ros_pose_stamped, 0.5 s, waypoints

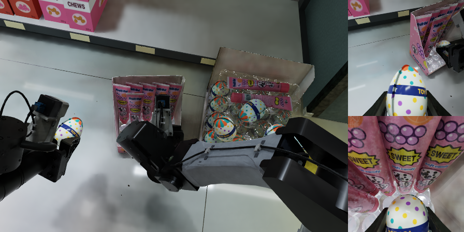R 325 -31 43, 81 -3 -58, -2 -100 1, 47. L 246 164 147, 72 -38 -58, -46 -89 -1, 49. Camera -29 11 700, 51 -10 -86, -4 -99 10
right_pose: {position: {x: 0.3251, y: -0.0313, z: 0.0431}, orientation: {x: 0.890, y: -0.008, z: 0.456, w: 0.011}}
right_gripper: {position: 0.0475}
left_pose: {position: {x: 0.2464, y: 0.1643, z: 0.1471}, orientation: {x: 0.862, y: -0.214, z: 0.446, w: 0.107}}
left_gripper: {position: 0.0486}

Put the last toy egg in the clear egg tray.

right_pose: {position: {x: 0.3115, y: -0.0402, z: 0.1106}, orientation: {x: 0.906, y: 0.010, z: 0.423, w: 0.003}}
right_gripper: {position: 0.0417}
left_pose: {position: {x: 0.2465, y: 0.1645, z: 0.1471}, orientation: {x: 0.863, y: -0.213, z: 0.446, w: 0.107}}
left_gripper: {position: 0.0424}
